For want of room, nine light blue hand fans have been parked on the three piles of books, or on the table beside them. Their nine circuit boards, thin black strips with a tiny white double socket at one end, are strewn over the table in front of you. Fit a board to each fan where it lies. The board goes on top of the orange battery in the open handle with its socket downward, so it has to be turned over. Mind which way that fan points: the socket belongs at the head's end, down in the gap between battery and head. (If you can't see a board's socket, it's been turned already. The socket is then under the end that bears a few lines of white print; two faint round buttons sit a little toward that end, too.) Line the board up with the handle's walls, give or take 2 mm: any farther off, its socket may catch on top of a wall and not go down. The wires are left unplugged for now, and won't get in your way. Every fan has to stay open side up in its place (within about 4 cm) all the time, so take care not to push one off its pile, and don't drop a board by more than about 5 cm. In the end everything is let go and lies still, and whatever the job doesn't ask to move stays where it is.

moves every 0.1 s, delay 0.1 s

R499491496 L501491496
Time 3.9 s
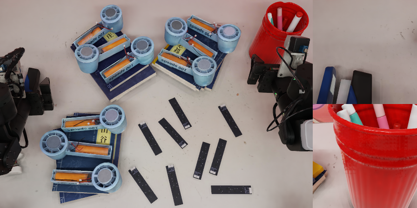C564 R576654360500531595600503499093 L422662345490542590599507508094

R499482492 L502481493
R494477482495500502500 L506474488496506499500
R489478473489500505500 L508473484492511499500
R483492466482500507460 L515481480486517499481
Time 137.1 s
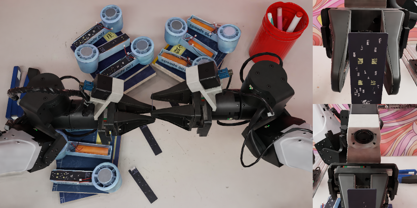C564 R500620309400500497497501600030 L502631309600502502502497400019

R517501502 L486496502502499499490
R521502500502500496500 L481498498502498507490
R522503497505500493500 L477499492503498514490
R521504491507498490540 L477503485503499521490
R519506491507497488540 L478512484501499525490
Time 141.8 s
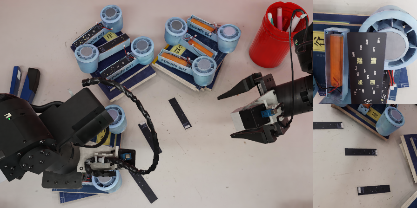C564 R536630308425566500465460585073 L464646289503599515498515401019

R500498492496500502500 L492502494497499504490
R500498492496500502500 L493501495498499503490
R500498492496500502500 L493501495498499503490
R500498492496500502500 L493501495498499503490
R499498493496500502500 L493501495498499503490
R499498495497500502500 L493501495498499503490
R498497496 L493501495498499503490
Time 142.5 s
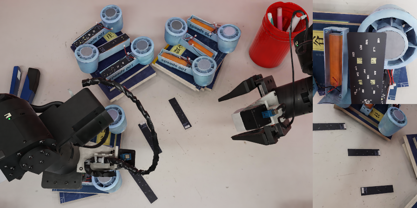C564 R536630306425566499465462586073 L464646288502599514498514401019

R498497497 L494501496498499503490
R498497498 L496501497
R498497498 L497501498
R498497498 L498501499
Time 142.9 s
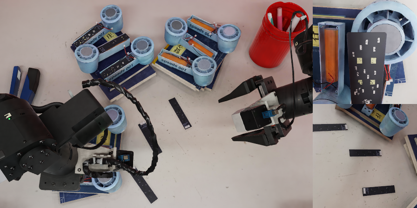C564 R536630306425566498465463586073 L463646288500599513499513401019

R498497498
R498497499 L502506511497501504490
R498497499 L506511523494501506490
R498498499 L507517532493502508490
R499498499 L505519532493503508490
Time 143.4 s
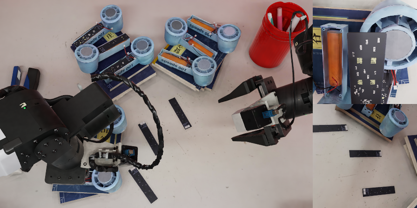C564 R536630306425566498465463586073 L464648291496599509499509400019

R499498499 L503515523495505505490
R499498499 L499513517496505504490
R498498499 L494513513497504503490
R498498499 L492513511496504503490
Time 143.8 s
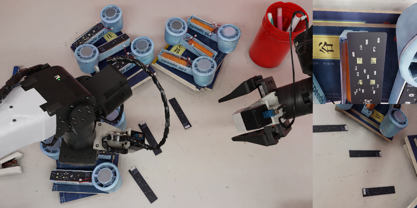C564 R536630306425566498465463586073 L465653298489599503497503400019

R499498499 L493513509497504503490
R499499499 L494512507497504503490
L495510505497503502490
L493510503498502502490
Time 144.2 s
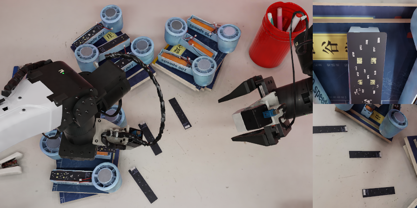C564 R536630306424565498465463586073 L463656301487599501495501400019

L492510502
L491511500
L489512499497501502490
L491510498497501502490
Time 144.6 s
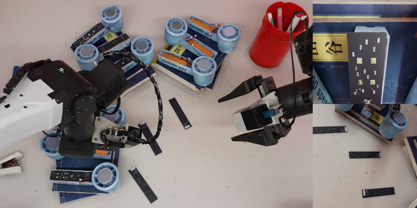C564 R536630306424565498465463586073 L462657302487599502495501400019

L493508498498501501490
L494507497498502502490
L494507496497502502490
L494506496497501502490
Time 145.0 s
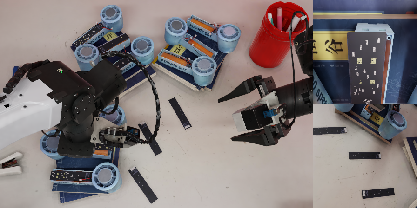C564 R535630306424565498465463586073 L462658303487599502495501400019

L494506496497501502490
L494506496497501502490
L494506496497501502490
L494506496497501502490
L494506496497501502490
L494506496498501502490
L496505497
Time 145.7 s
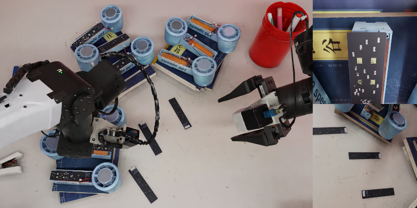C564 R535630306424565498465463586073 L461658302486599501494500400019

L498503499
hold
hold
L500501500500500500514
L500500499500500500512
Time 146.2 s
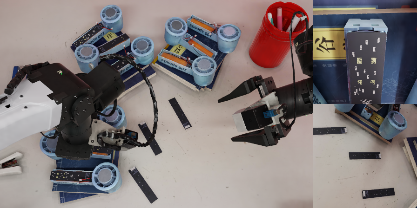C564 R535630306424565498465463586073 L460659302485599500493499400019

L500500499500500500510
hold
hold
hold
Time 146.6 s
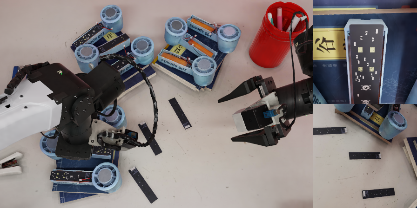C564 R535630306424565498465463586073 L460659302485599500493499400030

R500496502 L500492500503500498500
R500493505 L501484501505500495500
R500493509 L502471502510500492500
R500492513 L503461503514500488500
R500496515 L508455498510507491507
R500498515 L513455493504514496507
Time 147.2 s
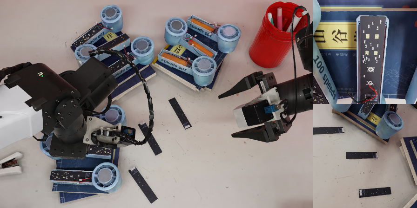C564 R536628308424565498466462586073 L461650302495599511493511401033

R500499511 L511468494501513499500
R499499512 L519476487499516500500
R499499513 L524484480497518502500
R499499512 L522486483498515502500
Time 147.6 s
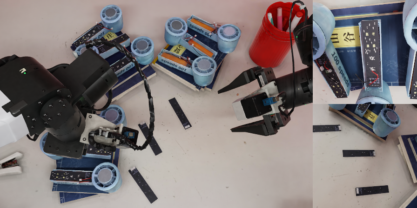C564 R536628310424565498466463586073 L465643300496599513480512403036

R500499513 L527490483499515501500
R500499514 L529495481498516501500
R500498513 L524495485499513500500
R499500514 L529499484499515499500
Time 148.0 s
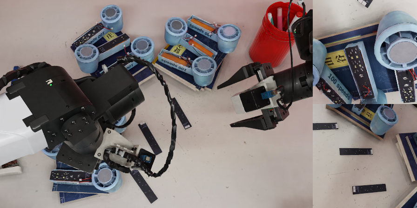C564 R536629313424565497466464587073 L475641293496599512460509409036

R499500515 L531502482499516499500
R499500514 L527501487499513499500
R499500515 L532505485499515498500
R499499516 L534508486500516497500
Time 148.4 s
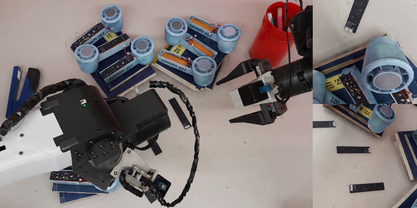C564 R535629315424565497466464587073 L480643288494599510448506415036

R499499515 L530506489500513496500
R500499515 L530510488500514496500
R500500514 L528512491499513496500
R500499515 L526515490499514497500
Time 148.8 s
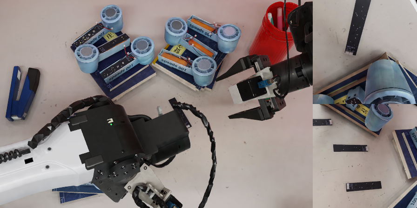C564 R535630318424565497466464587073 L487647285496599511437506423036

R499499512 L520512491499511497500
R499499511 L515513492498509497500
R499499511 L511512495498508497500
R499499511 L510514495498508498500
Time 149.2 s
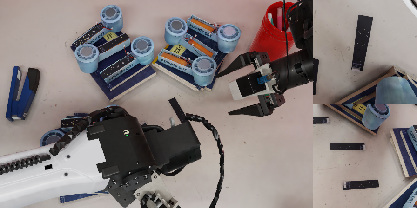C564 R535630319424565497466464587073 L492651283498599512429507430036

R499500511 L510513494498508499500
R499499510 L510512494498507498500
R499499510 L510510494498507498500
R500499510 L509510495498506498500
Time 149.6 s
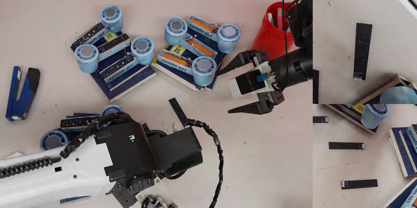C564 R535630320424565497466464587073 L493655283498599511425506434036

R500499510 L509510494498506498500
R500499509 L507509494498505499500
R499499508 L506506495498504499500
R499500507 L506503495498502498500
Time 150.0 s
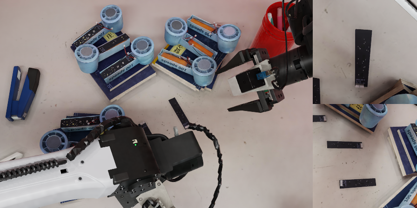C564 R535630321424565497466464587073 L494657283499599511422506437036

R499500507 L505502496498502498500
R499500507 L504502495
R499499507 L504501495
R499499507 L504501495
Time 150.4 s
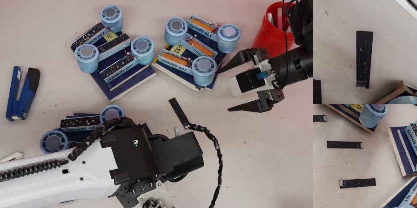C564 R535630322424565497466464587073 L494658283499599512422507438036

R499499506 L504501495
R499499505 L504501495
R499499505 L504501495
R499500504 L504501495
